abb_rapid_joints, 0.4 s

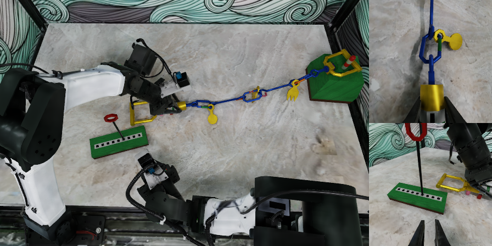R joints 83 110 39 50 45 16, 172 99 88, 79 56 -26, 58 -81 -1, 12. L joints -25 119 76 -25 35 45, 365 26 38, 3 -67 -75, -98 -17 12, 28. Camera -2 -18 698, 42 3 -91, 2 -100 -2
T_ROB_R: MoveAbsJ [82.9,110.0,38.5,49.9,45.2,15.6], vmax, fine, tool0;
T_ROB_R: g_MoveTo 12.3;
T_ROB_L: MoveAbsJ [-24.9,119.4,76.2,-24.5,35.4,44.6], vmax, fine, tool0;
T_ROB_L: g_MoveTo 28.1;

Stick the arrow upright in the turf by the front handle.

T_ROB_R: g_MoveTo 11.2;
T_ROB_L: MoveAbsJ [-26.0,119.5,73.9,-12.6,34.1,44.6], vmax, fine, tool0;
T_ROB_L: g_MoveTo 0.0;
